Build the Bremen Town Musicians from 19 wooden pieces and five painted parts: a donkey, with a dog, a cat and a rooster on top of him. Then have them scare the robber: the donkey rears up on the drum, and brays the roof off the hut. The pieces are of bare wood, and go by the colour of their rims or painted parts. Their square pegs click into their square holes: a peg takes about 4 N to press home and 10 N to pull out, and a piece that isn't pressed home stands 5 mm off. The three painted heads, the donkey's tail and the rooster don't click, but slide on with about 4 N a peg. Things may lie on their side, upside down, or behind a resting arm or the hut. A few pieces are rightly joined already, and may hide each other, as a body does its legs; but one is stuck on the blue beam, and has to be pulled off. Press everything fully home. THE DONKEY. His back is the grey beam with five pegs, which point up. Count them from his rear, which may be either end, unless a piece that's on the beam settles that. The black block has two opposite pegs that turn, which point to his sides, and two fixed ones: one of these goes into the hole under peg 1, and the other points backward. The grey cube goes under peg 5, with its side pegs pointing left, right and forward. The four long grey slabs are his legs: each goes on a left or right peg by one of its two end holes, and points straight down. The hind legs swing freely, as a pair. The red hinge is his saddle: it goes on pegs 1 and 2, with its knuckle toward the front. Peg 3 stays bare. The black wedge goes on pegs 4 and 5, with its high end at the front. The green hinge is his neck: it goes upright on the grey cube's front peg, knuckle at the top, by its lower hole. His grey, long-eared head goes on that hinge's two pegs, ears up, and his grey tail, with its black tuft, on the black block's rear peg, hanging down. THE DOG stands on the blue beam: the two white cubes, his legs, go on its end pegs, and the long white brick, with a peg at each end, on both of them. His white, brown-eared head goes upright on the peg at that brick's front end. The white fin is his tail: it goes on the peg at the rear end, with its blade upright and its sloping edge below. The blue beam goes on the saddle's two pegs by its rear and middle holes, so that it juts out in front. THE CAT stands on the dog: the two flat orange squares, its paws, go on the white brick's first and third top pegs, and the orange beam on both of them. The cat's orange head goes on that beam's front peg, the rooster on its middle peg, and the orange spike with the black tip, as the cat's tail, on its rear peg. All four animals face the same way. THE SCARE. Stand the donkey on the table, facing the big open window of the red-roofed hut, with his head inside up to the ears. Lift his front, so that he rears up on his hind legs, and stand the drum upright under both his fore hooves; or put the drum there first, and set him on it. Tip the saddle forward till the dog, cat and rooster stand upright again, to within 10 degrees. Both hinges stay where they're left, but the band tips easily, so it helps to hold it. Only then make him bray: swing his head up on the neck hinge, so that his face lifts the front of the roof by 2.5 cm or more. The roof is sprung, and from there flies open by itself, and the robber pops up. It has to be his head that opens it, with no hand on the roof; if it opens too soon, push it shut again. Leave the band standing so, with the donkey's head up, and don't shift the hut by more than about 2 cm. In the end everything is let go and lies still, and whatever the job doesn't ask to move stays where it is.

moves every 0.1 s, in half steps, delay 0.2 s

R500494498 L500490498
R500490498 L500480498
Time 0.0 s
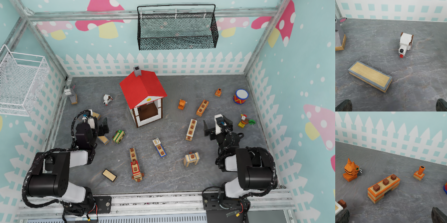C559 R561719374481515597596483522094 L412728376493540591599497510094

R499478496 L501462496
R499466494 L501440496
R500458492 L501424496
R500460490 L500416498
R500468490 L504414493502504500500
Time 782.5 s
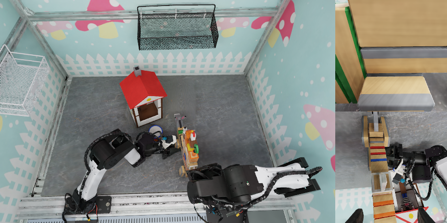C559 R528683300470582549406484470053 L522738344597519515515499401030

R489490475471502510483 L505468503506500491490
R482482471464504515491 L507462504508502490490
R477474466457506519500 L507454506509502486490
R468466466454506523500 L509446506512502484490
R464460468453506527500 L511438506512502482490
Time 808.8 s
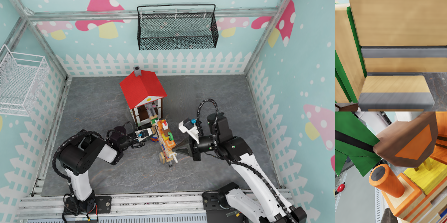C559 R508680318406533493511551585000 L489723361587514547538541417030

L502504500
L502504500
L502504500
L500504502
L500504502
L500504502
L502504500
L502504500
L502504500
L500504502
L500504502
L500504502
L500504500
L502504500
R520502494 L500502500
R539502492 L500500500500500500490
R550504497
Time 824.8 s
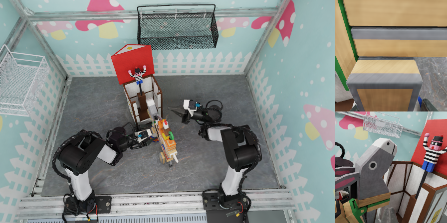C559 R505688370402487516519478596000 L488725359587517547538539416061

R568538507477508495500 L433416471525502489500
R547530508482506496500 L456418478526502491500
R529526508486504497500 L457428474524504493500
R516518510490502498500 L453440469519506496500
R515516514492504498500 L453448469517504498500
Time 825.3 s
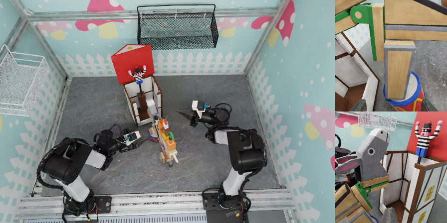C559 R514692369403491521522488597000 L476721355586516549540538417061

R513518513492504498500 L457448474517504498500
R513516515492504498500 L466454476517506498500
R513516515492504498500 L468460477515506497500
R515516516492506498500 L474460480517506498500
R515516516492506498500 L483462486519506498500
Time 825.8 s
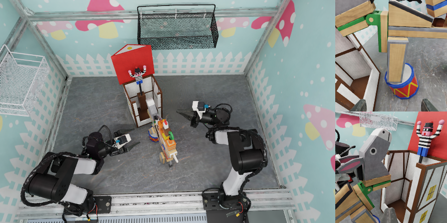C559 R514692368402491520521488597000 L466718349586518548540535416061

R515518516492506498500 L486462489519504498500
R515518518492506498500 L488462491519504498500
R515520518492506498500 L486460491519502498500
R515520518492506498500 L485460493521502498500
R515520518492506498500 L485462493521502498500
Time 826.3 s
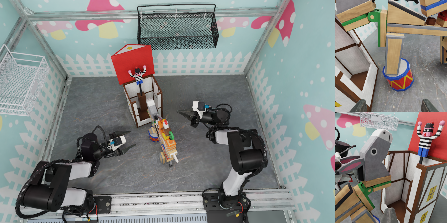C559 R514691368402491520521487597000 L462717346586518547540533414061

R515520518492506498500 L487464493520504500500
R515520518492506498500 L493464496520504500500
R513520515492504498500 L498464500521504498500
R510518512492504498500 L502466502521502498500
R504516509494502499500 L501466504523502499500
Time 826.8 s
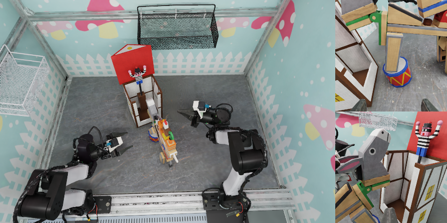C559 R515692369403491521522488597000 L460717344587519546539532414061

R500516508 L499466506523502499500
R501514506 L499466506523500499500
R501514506 L499466506523500499500
R501514506 L499466506523500499500
R501514506 L501464506523500499500
R501514506 L501464506523500499500
R501514506 L500464508523500499500
R501510506 L501464506523500499500
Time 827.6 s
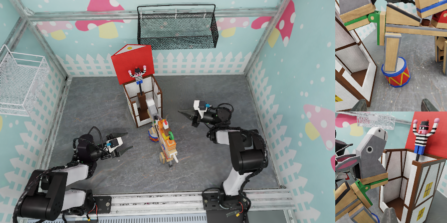C559 R516692369403492522523489597000 L460717344587519546539532413061

R501504504 L500464508523500499500
L500464508523500499500
L500464508523500499500
L501464506523500499500
L501464506523500499500
L500466508523500499500
L500466508523500499500
L501466506523500499500
L501466506523500499500
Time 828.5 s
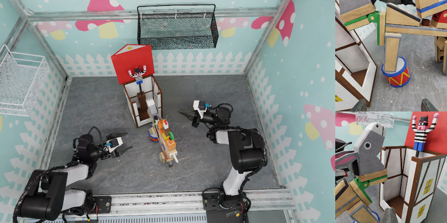C559 R516694370403493522523491597000 L460717344587519546539532414061

L499466506521500498500
L499466506521500498500
L501468506521500498500
L501468506521500498500
L499466506521500498500
L499468506520500500500
L501468506520500500500
L501468506521500498500
L499470506521500498500
L501470506521500498500
L499470506518500500500
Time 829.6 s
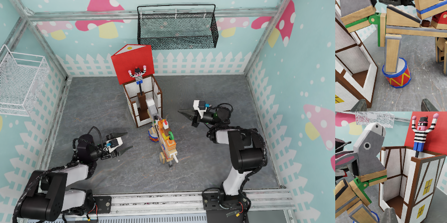C559 R516694370403493522523491597000 L460716344587518546539533414061

L499470506518500500500
L501472506518500500500
L500470508518500500500
L500470508518500500500
L500470508519500498500
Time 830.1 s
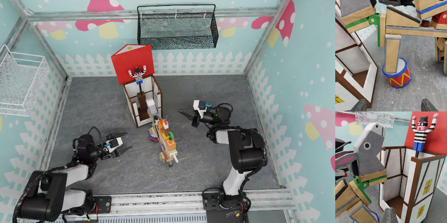C559 R516694370403493522523491597000 L460716344587518546539533414061

L500470508519500498500
L500470508519500498500
L500470508518500500500
L500470508518500500500
L500470508518500500500
L500470508519500498500
L500470508521500498500
L500470508519500498500
L499474506516500500500
L499476506515500499500
L499476506515500499500
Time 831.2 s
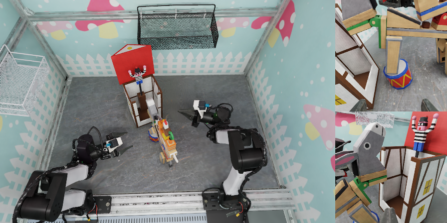C559 R516694370403493522523491597000 L460715344587517546539535415061

L499476506515500499500
L499476506515500499500
L499476506515500499500
L499478506515500499500
L501482504513500499500
L502488502508500500500
L502492502
L500496500
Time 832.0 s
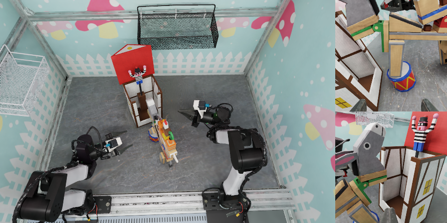C559 R516694370403493522523491597000 L460713345587514547539539417061

hold
hold
hold
hold
hold
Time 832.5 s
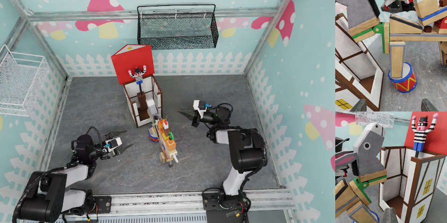C559 R516694370403493522523491597000 L460713345587514547539540417061

hold
hold
hold
hold
hold
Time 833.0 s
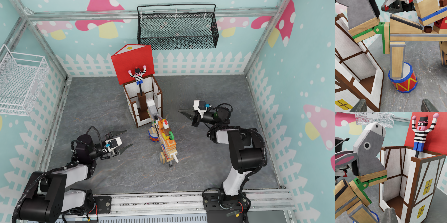C559 R516694370403493522523491597000 L460713345587514547539540417061

hold
hold
hold
hold
hold
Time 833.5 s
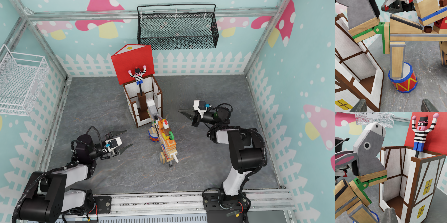C559 R516694370403493522523491597000 L460713345587514547539540417061

done
